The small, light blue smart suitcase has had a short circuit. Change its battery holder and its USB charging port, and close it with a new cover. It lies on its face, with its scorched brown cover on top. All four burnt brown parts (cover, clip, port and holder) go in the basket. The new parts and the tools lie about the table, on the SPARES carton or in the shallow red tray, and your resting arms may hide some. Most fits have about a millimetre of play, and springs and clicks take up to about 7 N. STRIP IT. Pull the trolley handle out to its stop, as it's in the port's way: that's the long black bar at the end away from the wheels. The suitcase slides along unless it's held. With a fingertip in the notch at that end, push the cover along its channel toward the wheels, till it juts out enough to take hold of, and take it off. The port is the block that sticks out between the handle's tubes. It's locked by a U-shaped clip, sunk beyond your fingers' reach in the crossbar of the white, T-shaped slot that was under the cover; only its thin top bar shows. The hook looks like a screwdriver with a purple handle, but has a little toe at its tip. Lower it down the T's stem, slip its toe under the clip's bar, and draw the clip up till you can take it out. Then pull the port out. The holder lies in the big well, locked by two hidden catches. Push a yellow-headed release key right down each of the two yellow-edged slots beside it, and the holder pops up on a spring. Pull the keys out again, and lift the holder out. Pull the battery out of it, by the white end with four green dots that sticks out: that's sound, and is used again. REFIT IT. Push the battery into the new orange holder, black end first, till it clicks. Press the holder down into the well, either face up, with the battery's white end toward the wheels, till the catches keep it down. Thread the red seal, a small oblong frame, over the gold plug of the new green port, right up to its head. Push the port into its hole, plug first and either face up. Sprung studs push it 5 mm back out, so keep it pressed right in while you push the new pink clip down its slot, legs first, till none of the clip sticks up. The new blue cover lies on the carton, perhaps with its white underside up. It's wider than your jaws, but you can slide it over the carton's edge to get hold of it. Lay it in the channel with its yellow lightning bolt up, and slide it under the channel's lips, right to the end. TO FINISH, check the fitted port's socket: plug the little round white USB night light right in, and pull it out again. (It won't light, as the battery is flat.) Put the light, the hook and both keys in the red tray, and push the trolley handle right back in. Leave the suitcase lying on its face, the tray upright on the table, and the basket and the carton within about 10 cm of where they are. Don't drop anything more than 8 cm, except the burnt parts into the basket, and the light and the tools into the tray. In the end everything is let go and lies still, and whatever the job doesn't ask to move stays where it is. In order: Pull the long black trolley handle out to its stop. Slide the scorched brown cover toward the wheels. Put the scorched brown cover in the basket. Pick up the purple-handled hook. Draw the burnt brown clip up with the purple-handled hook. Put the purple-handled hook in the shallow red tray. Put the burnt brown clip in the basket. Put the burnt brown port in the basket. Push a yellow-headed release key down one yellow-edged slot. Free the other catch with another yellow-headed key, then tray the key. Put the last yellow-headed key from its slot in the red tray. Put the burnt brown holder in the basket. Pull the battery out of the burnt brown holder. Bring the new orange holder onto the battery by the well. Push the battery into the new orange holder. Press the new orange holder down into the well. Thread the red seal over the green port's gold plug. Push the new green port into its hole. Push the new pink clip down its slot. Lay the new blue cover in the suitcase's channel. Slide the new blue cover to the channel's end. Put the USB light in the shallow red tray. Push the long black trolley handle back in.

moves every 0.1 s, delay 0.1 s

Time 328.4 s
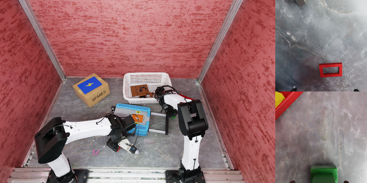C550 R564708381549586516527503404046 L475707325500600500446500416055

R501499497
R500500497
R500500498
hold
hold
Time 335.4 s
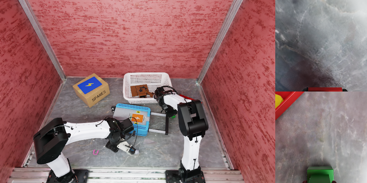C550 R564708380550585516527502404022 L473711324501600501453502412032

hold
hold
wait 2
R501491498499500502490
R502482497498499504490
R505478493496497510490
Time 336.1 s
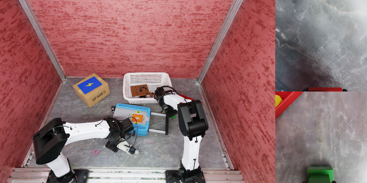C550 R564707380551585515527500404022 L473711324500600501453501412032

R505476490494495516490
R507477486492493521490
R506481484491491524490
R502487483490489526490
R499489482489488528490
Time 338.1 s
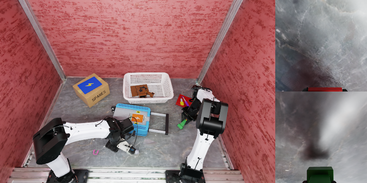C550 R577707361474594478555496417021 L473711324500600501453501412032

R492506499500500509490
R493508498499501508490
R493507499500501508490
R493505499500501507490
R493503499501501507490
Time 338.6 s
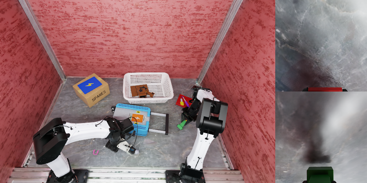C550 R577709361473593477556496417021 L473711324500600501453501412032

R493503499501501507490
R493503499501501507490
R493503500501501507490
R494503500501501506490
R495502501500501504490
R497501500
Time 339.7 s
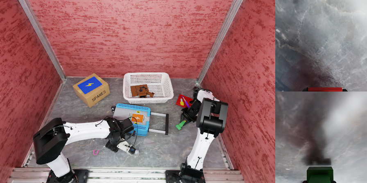C550 R575710361466591478556500417021 L473711324500600501453501412032

R501502500
R503504502
R504506503
R505506504
R506507505
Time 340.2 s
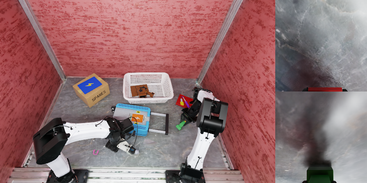C550 R575710361465591477555500416022 L473711324500600501453501412032

R507509506
R508511507
R508513508501499497500
R508515509502498497500
R508515509502498497500
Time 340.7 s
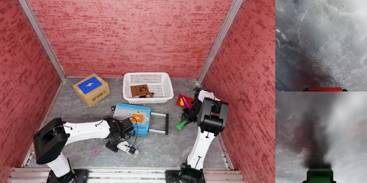C550 R576711361463590477554500416022 L473711324500600501453501412032

R508516509502498497500
R508518508502498497500
R507517508502498497500
R506512507502498497500
R505509506502499497500
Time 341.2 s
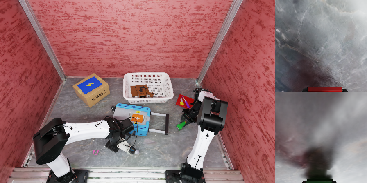C550 R577714362463590477554500416022 L473711324500600501453501412032

R505507506502499497500
R505507505502499497500
R505507505502499496500
R504506505502499497500
R504506505502499497500
R505505505502499497500
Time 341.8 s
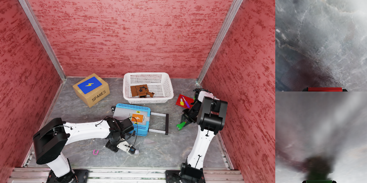C550 R578715363464590477555500416022 L473711324500600501453501412032

R504503504502499497500
R503501503
R503501502
R503501501
R502501501
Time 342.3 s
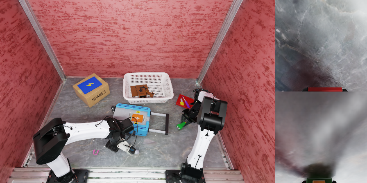C550 R578716363465591477555500416022 L473711324500600501453501412032

R502500501
R502500500
R502500500500500499518
R501500500500500499518
R496496496498501502511
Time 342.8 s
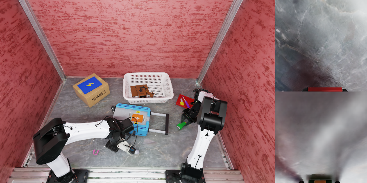C550 R580717365468592480555502417039 L473711324500600501453501412032

R496496493497501502500
R496497493497501502500
R496497493497500502500
R496488493
R496480493498500501500
R494477492500501498500
R491474493503501496500
R488472493507501493500
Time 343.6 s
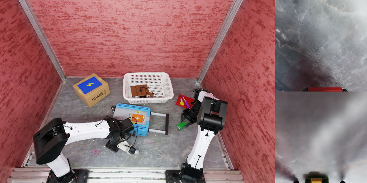C550 R580716363470593479556499417039 L473711324500600501453501412032

R486475495510501490500
R487480498512501488500
R489483500513502487500
R491485502513502486519
R492486503514502486519
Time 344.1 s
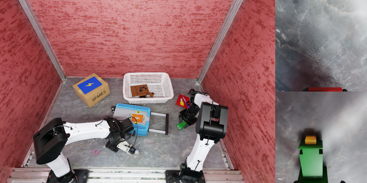C550 R575710359486598488557498418048 L473711324500600501453501412032

R492486503515502485510
R492487503515503485500
R495488505512503489500
R497488506512503491500
R497489506511503491500
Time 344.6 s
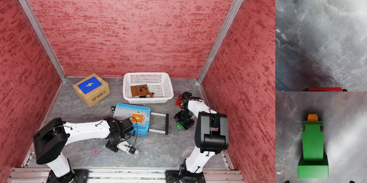C550 R572709357503600500557498418058 L473711324500600501453501412032

R495488502511502490500
R494488504510502493500
R496488504510502493500
R496489503510502492500
R496490503508502494500
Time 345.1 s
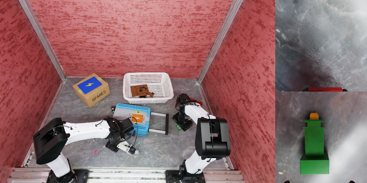C550 R570708356514599508556498417058 L473711324500600501453501412032

R497490504507502497500
R500490506506502499500
R500491505504501500500
R499491504504501501500
R499491504504501501500
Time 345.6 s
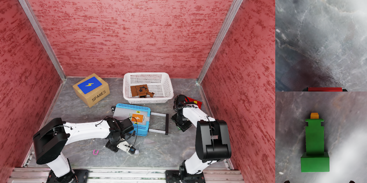C550 R570707356518598510556499417058 L473711324500600501453501412032

R498492504503501501500
R498495503
R499498502
R499498502
R499498502
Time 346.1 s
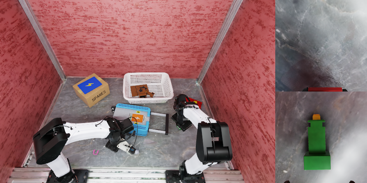C550 R570705357518598513555501416058 L473711324500600501453501412032

R499498502
R499499501
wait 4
R500507501502499497500
R501514502505499493500
R503520503506499492500
R506522503505500492500
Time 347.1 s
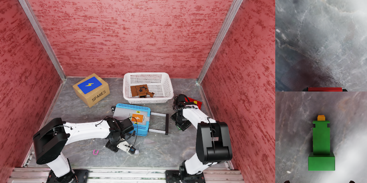C550 R569708357520597515557501418058 L473711324500600501453501412032

R508517507505501493500
R508515508505501494500
R507516504503500494500
R506514501501500495500
R505514501501500496500
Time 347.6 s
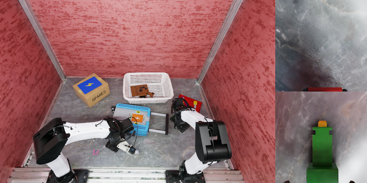C550 R571712358524595519556503417058 L473711324500600501453501412032

R505514501500500496500
R506516499499500497500
R506515498499500497500
R506513497499500497500
R505510497499500497500
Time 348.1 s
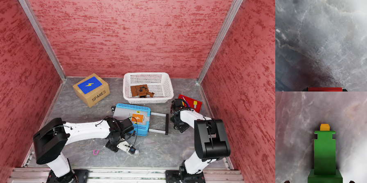C550 R571714360524595521556504417058 L473711324500600501453501412032

R505509497499500497500
R505509496498500497500
R505509496498500497500
R504508496498500497500
R503504497
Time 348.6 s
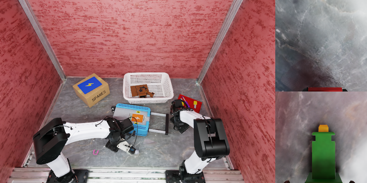C550 R571716359525595519556502417058 L473711324500600501453501412032

R502501499
hold
hold
R500500500500500500464
R500500500500500500464
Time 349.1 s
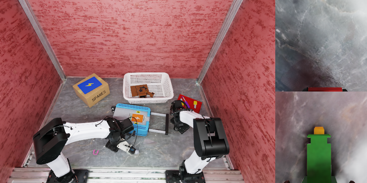C550 R572716359527594520556501417042 L473711324500600501453501412032

R500500500500500500480
R500500500500500500489
R500500500500500500489
R500500499500500500489
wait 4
R499488500500499501490 L502492505503500496490
R500476499500498501490 L504485511507501492490
R499464501501490502490 L508475518512501486504
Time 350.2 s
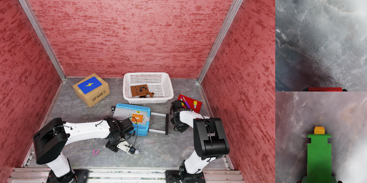C550 R572716358527594519557500418033 L473710325502600502453502412032

R498455504503483504490 L509466524517501481500
R497456505504477506490 L509464527518501480500
R495463503503473506490 L509465528519502480500
R493468501502471506490 L511467529519502480500
R491469503503469506490 L512466529520502479500
